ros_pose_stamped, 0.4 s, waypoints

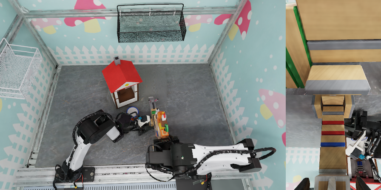R 122 -141 210, 70 7 -71, -13 99 -2, 63. L 253 -112 35, 11 -98 -17, -99 -11 1, 30. Camera -105 -27 986, 51 -3 -86, -3 -100 2
right_pose: {position: {x: 0.1220, y: -0.1405, z: 0.2101}, orientation: {x: -0.063, y: 0.922, z: 0.014, w: 0.381}}
right_gripper: {position: 0.0627}
left_pose: {position: {x: 0.2525, y: -0.1124, z: 0.0354}, orientation: {x: 0.574, y: -0.508, z: 0.478, w: 0.430}}
left_gripper: {position: 0.0298}

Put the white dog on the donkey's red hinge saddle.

right_pose: {position: {x: 0.0883, y: -0.1439, z: 0.2441}, orientation: {x: -0.082, y: 0.932, z: 0.062, w: 0.347}}
right_gripper: {position: 0.0638}
left_pose: {position: {x: 0.2528, y: -0.1114, z: 0.0326}, orientation: {x: 0.581, y: -0.510, z: 0.469, w: 0.428}}
left_gripper: {position: 0.0000}
